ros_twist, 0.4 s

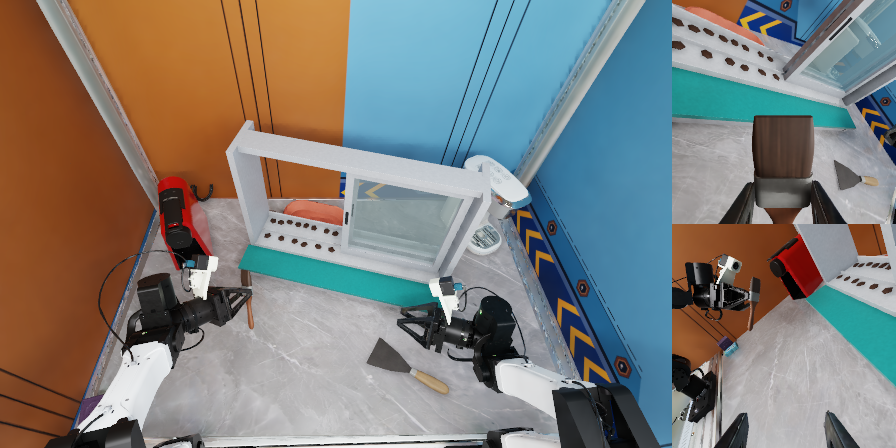R 266 -132 159, 35 93 -14, 75 -36 -55, 48. L 325 230 169, 59 -72 -36, -44 -67 60, 36. Camera -54 52 901, 62 -4 -78, -3 -100 3

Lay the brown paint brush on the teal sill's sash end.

right_twist: {linear: {x: 0.006, y: 0.066, z: -0.016}, angular: {x: 0.12, y: -0.10, z: 0.43}}
right_gripper: {position: 0.048}
left_twist: {linear: {x: -0.014, y: -0.128, z: 0.023}, angular: {x: -0.21, y: -0.20, z: -0.39}}
left_gripper: {position: 0.000}
